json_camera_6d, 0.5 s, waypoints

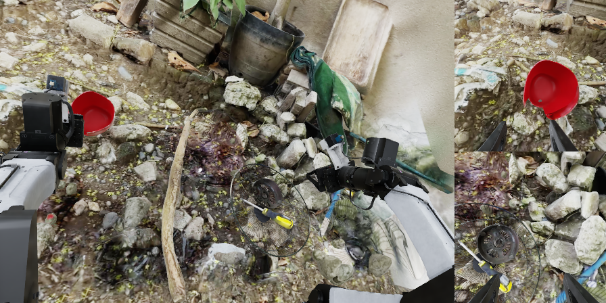R 273 64 800, -41 -3 91, 89 -24 39, 70. L -386 -81 640, -30 -45 84, 92 10 38, 46. Camera 725, 34 -63 -70
{"right": {"position": [0.273, 0.064, 0.800], "rotation": [-0.207, -0.971, -0.120, 0.890, -0.238, 0.388], "gripper": 0.070}, "left": {"position": [-0.386, -0.081, 0.640], "rotation": [0.252, -0.888, -0.385, 0.921, 0.097, 0.378], "gripper": 0.046}}

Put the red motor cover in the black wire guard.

{"right": {"position": [0.324, 0.071, 0.803], "rotation": [-0.217, -0.976, -0.001, 0.849, -0.189, 0.494], "gripper": 0.070}, "left": {"position": [-0.419, -0.078, 0.679], "rotation": [0.247, -0.925, -0.290, 0.936, 0.150, 0.320], "gripper": 0.046}}
